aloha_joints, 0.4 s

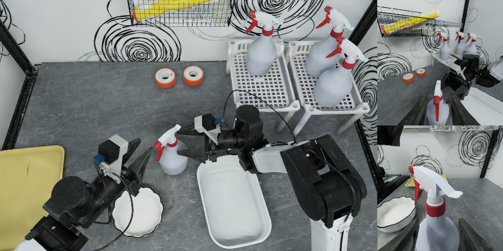R joints 21 123 58 53 -69 -11, 364 10 133, -3 100 -7, 100 3 -1, 59. L joints -36 58 25 30 2 -2, 284 94 265, 80 -59 -4, -59 -80 4, 34. Camera 6 1 845, 50 -1 -87, -2 -100 0
[-0.622, 1.009, 0.430, 0.528, 0.031, -0.030, 0.37, 0.368, 2.144, 1.019, 0.919, -1.206, -0.200, 0.66]

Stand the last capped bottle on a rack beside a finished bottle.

[-0.622, 1.009, 0.430, 0.528, 0.031, -0.030, 0.38, 0.369, 2.145, 1.015, 0.915, -1.204, -0.201, 0.68]
